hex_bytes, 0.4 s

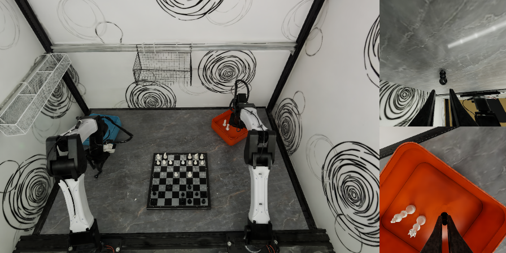R 275 850 717, 14 91 39, 94 0 -33, 8. L -441 846 449, -18 90 -40, 91 0 -42, 26. Camera 896, 0 77 64, 100 0 0

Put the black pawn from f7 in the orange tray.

7D97FD89D800800800F3787D8048CA7CE807773BA7
